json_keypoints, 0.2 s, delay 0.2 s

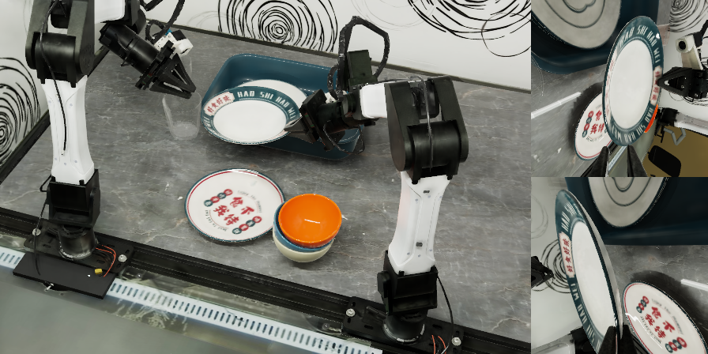R 303 -14 138, 12 79 -60, -18 -57 -80, 3. L 318 209 171, 1 -82 -57, -1 -57 82, 15. Camera -765 -302 1089, 68 22 -70, 31 -95 0
{"right": {"points": [288.1, -109.6, 209.9, 305.0, -7.8, 147.7, 300.9, -21.1, 129.0]}, "left": {"points": [316.3, 307.9, 239.0, 317.8, 198.9, 185.7, 318.1, 218.9, 156.5]}}

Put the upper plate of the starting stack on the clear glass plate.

{"right": {"points": [360.0, -98.9, 218.2, 381.0, 0.9, 154.2, 377.9, -10.7, 138.2]}, "left": {"points": [249.3, 303.0, 214.6, 247.7, 194.8, 159.8, 247.9, 215.6, 130.5]}}
